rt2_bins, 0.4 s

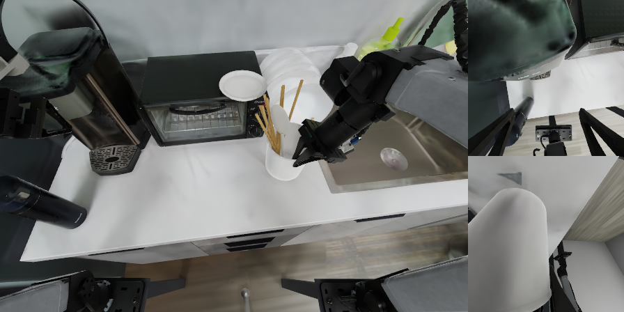R 278 -152 357, -14 47 -87, -96 -27 1, 8. L 275 349 483, 43 -2 -90, -2 -100 1, 93. Camera 54 -5 744, 53 0 -85, 0 -100 0

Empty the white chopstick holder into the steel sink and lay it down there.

0 137 41 121 86 117 134 255 128 128 128 128 128 128 0
